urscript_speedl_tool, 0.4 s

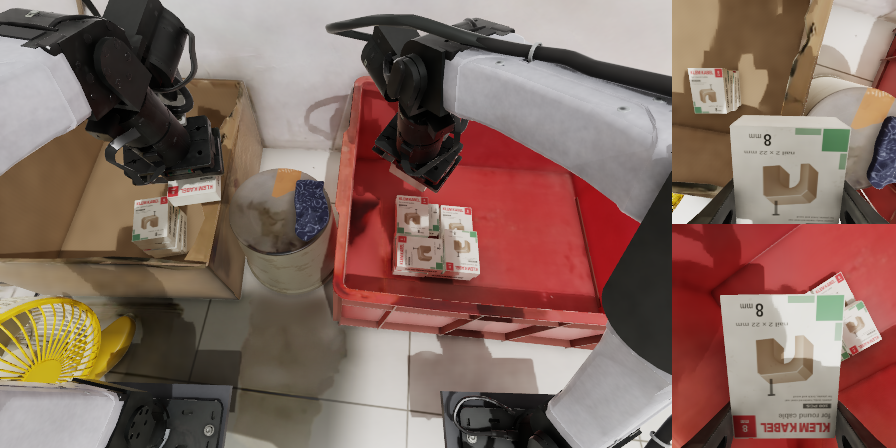R 121 476 319, 14 97 21, 79 2 -62, 65. L -201 432 284, -1 97 23, 99 -3 16, 65. Camera 730, 0 90 43, 100 0 0

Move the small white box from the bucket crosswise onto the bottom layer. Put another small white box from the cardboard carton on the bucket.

speedl(in_tool([0.040, 0.040, 0.112, -0.19, 0.04, 0.72]), a=5) # right
rq_move(106) # right
speedl(in_tool([-0.023, 0.068, 0.016, 0.03, -0.03, -0.03]), a=5) # left
rq_move(106) # left
